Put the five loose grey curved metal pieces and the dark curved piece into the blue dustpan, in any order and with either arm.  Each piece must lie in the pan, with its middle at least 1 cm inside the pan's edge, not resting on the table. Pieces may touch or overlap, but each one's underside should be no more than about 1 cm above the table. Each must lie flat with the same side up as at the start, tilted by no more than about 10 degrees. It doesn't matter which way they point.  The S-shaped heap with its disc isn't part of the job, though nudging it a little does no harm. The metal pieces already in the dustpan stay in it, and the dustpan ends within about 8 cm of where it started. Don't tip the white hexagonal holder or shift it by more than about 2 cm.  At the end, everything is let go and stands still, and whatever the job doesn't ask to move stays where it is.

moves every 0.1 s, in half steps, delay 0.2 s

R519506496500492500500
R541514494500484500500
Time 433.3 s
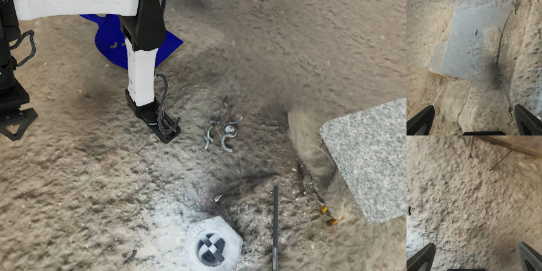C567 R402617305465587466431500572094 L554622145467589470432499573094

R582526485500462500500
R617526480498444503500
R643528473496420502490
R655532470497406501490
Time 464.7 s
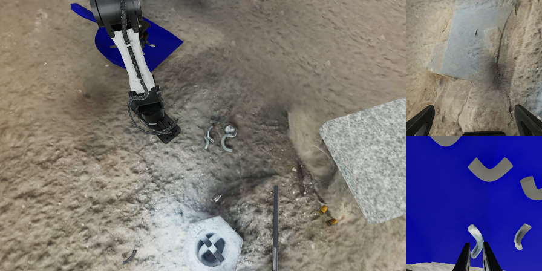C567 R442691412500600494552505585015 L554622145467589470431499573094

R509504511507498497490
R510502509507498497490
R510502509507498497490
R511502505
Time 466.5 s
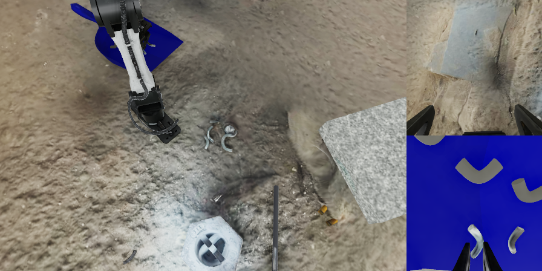C567 R443692414501600498551501586015 L554622145467589470431499573094

R500498500500500500514
R500496500500500500512
R500474500500500500510
R500454500
R488418475497496501500
R475392452497492501500
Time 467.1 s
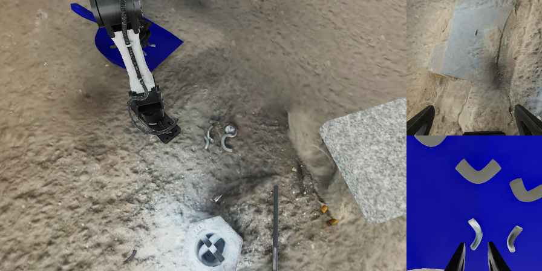C567 R443691414501600499551500586026 L554622145467589470431499573094

R452414400494482498500
R430448357489472498500
R424488326484468494500
R432510314481468492500
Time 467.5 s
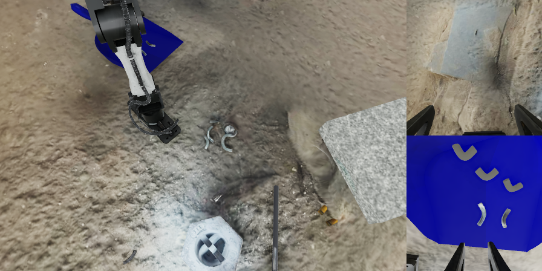C567 R437676409498600506545496589026 L554622145467589470431499573094

R435512324485468490505
R434506333488466492505
R439506336491466492506
R448508337494466491500
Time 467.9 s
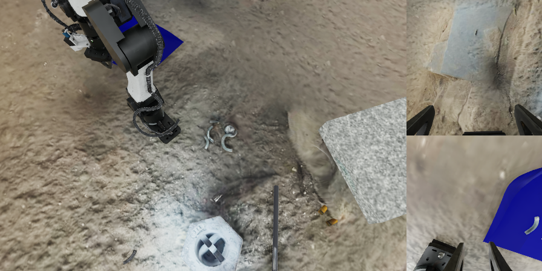C567 R423675382498600502519498598029 L554622145467589470431499573094

R469510332495464489505
R486510331497462491500
R516512333498462489505
R536512336499460490500
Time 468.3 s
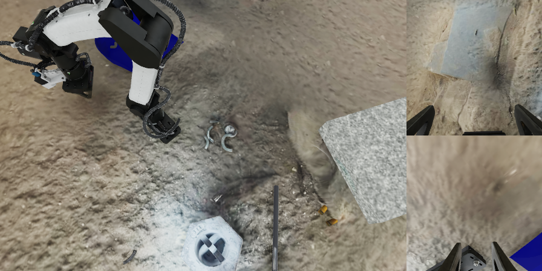C567 R411675354497600501487499599035 L554622145467589470431499573094

R563514345501460491505
R579514353503458492500
R603516369503458492500
R614516381503456495500
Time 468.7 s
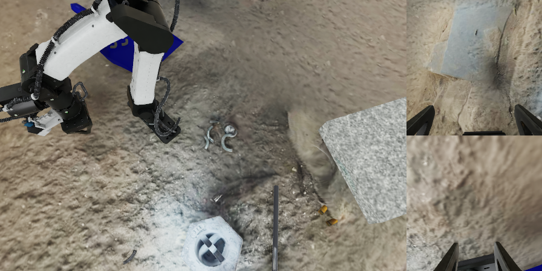C567 R416675326499600499455500589041 L554622145467589470431499573094

R632518401503458495500
R641516416502458497500
R651518440504458498505
R659516457503460499505
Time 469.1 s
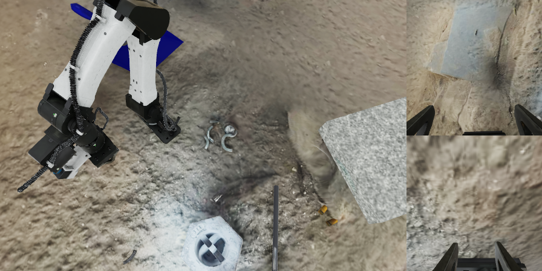C567 R435677306500600500427500568042 L554622145467589470431499573094

R664518485503462499500
R663518506503464499500
R657520536503466499500
R653518555504468501500
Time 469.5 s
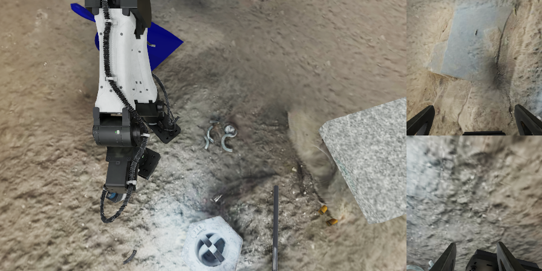C567 R462678300500600500408500539047 L554622145467589470431499573094

R641516581504472501500
R633514597504476501500
R611514618504480501500
R595516634505484503500
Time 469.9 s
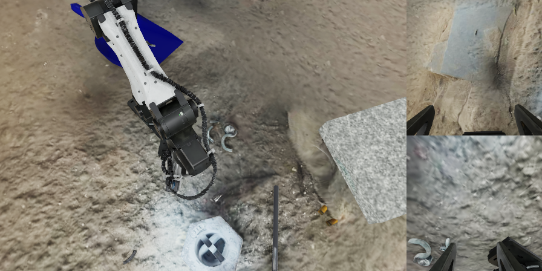C567 R488679309501600500401501511047 L554622145467589470431499573094

R565530626505492503500
R543542611504500505500
R520556567504510505500
R509558533504514505500
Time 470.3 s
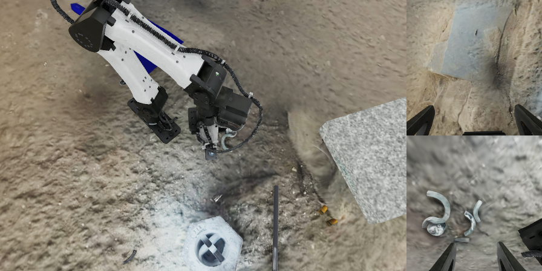C567 R503680329502600500400502491047 L554622145467589470431499573094

R506542509502514504500
R507526504502510501500
R507516504502508501500
R499514504502506504500
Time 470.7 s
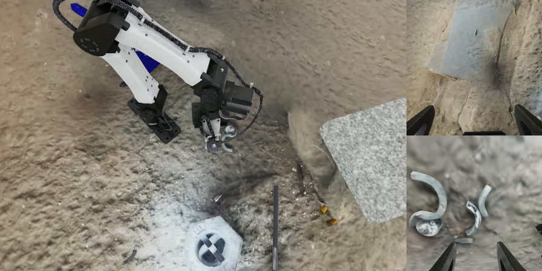C567 R504686335500600500400500493047 L554622145467589470431499573094

R496514507503504507500
R494514506503504507500
R494512506503502507500
R497506505
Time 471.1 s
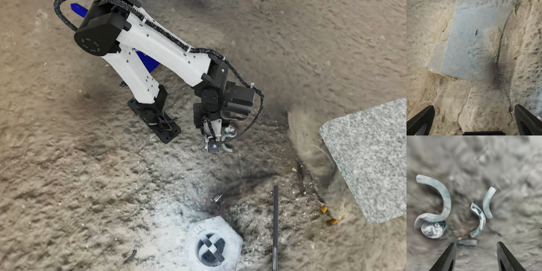C567 R505687335501600500400501495047 L554622145467589470431499573094

R499502504
hold
hold
hold
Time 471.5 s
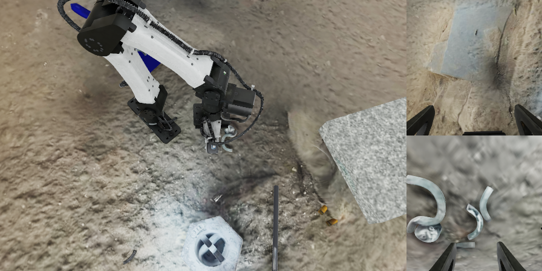C567 R505688335499600501400499496047 L554622145467589470431499573094

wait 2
R501510498500504500500
R504520498501508498500
R504530498499508497500
R501536498499508497500
R504530498
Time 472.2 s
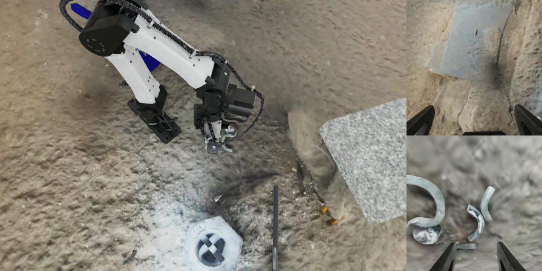C567 R505690336498600501400498497047 L554622145467589470431499573094

R508522496
R508512496
R505508496
R501504498
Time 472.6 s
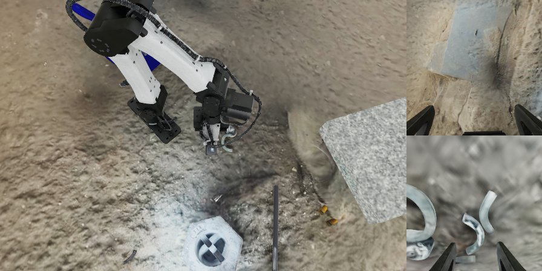C567 R505694336498600501400498499047 L554622145467589470431499573094

R499504497
R498502499500500500460
R498500499500500500460
R498500499499500502474
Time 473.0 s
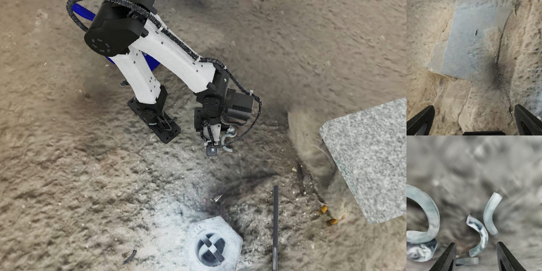C567 R505694336500600501400500500037 L554622145467589470431499573094

R498500499499500502481
R498500499500500500481
R498500499500500500481
hold
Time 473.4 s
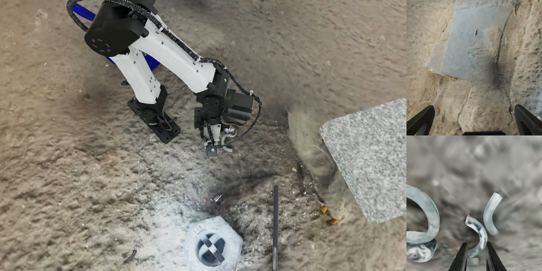C567 R505695336500600501400500500021 L554622145467589470431499573094

R498478499
R498456499
R490430469500506500490
R483406440500510500490
R453424398500520500490
R422454380501522506490
R388476384503524507490
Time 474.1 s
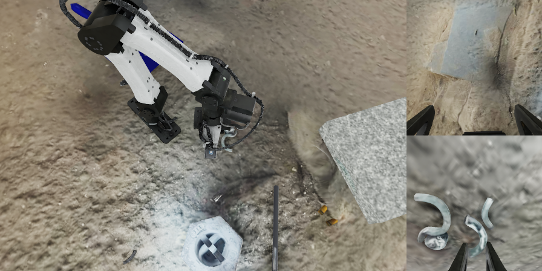C567 R506686329502600500400502507021 L554622145467589470431499573094

R380480392503522507490
R370478410501522503490
R364474423499524502490
R355472443499528502490
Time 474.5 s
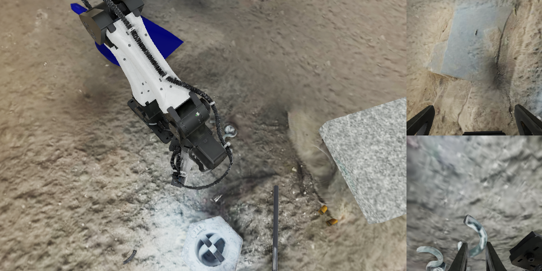C567 R489684309500600502405500532021 L554622145467589470431499573094

R349468456497530501490
R344468482497532501490
R343466500497534501490
R346466529497538501490
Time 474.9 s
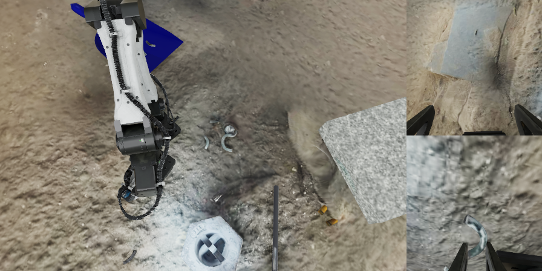C567 R464683299501600503418499557021 L554622145467589470431499573094

R351466546496540502490
R361466570498540503490
R370466586498540503490
R385466606498542503490
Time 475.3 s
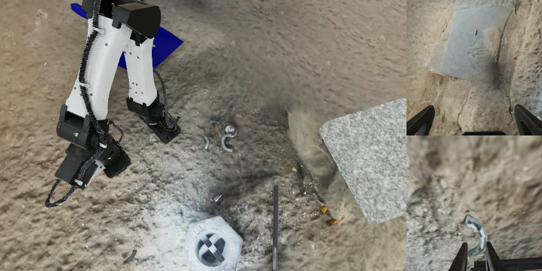C567 R438681304503600502441500580021 L554622145467589470431499573094

R397466621498544503490
R421468635499542504490
R437468643499542504490
R462470650501540503490
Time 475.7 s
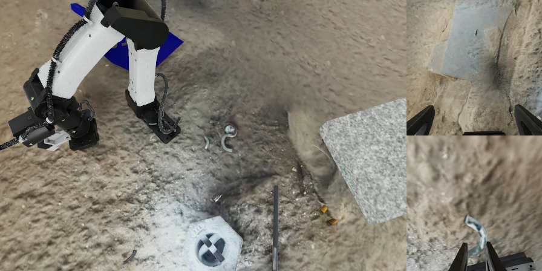C567 R419680322503600500472500596021 L554622145467589470431499573094

R477472656501540503490
R505474658502536504490
R523478655502536504490
R548478651502532504490
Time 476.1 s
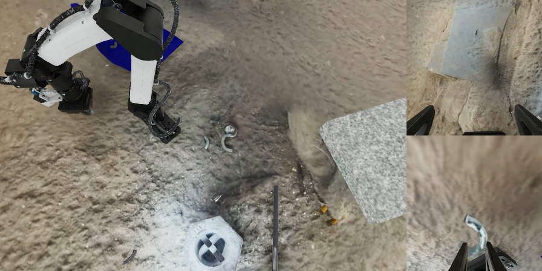C567 R412678347503600499505501600021 L554622145467589470431499573094

R563478646503530502490
R573478643503526502490
R574478641503522502490
R574488641502518501490
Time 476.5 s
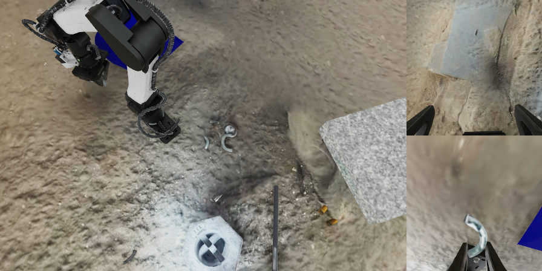C567 R420678372502600497535502594021 L554622145467589470431499573094

R574498641503514499490
R554532616504506501490
R535560596508498503490
R514566562509492504490
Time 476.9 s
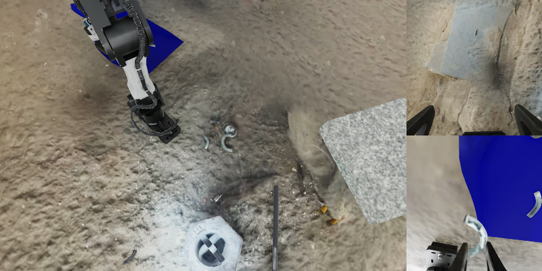C567 R434679393502600494554504584021 L554622145467589470431499573094

R503564538509490504490
R500546524511492502490
R499532523511494502490
R499516523508496503490
